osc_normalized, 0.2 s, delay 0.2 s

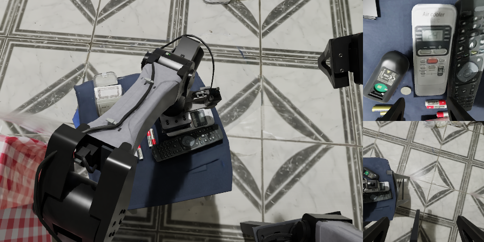R 283 -275 321, 48 -2 -87, 1 -100 3, 92. L 327 15 40, 0 2 -100, -99 -11 0, 58. Camera 97 31 716, 31 -5 -95, -17 -98 0

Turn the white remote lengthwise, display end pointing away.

[0.000, 0.000, 0.000, 0.000, 0.000, 0.000, -1.00, -0.005, 0.002, -0.049, -0.002, 0.002, -0.012, -0.29]
